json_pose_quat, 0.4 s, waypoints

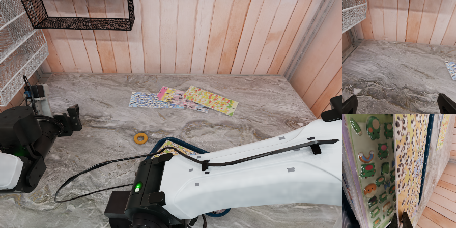R 171 -60 96, 64 -40 -65, 57 -32 76, 5. L 384 320 126, 98 8 -19, 9 -99 6, 91. Camera -48 25 534, 71 -5 -70, -3 -100 4
{"right": {"position": [0.171, -0.060, 0.096], "rotation": [0.368, 0.788, 0.454, 0.195], "gripper": 0.005}, "left": {"position": [0.384, 0.320, 0.126], "rotation": [0.006, -0.770, -0.053, -0.636], "gripper": 0.091}}

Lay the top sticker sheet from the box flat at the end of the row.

{"right": {"position": [0.171, -0.062, 0.142], "rotation": [0.345, 0.796, 0.459, 0.192], "gripper": 0.000}}
